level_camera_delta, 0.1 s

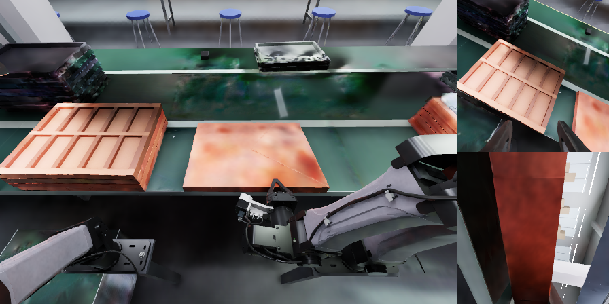R 129 488 257, 2 21 98, 0 -98 21, 24. L -373 142 262, -21 61 76, 90 -18 40, 49. Camera 551, -1 79 62, 100 1 0

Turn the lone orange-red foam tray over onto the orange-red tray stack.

R506434504503500489476 L500500500500500500501
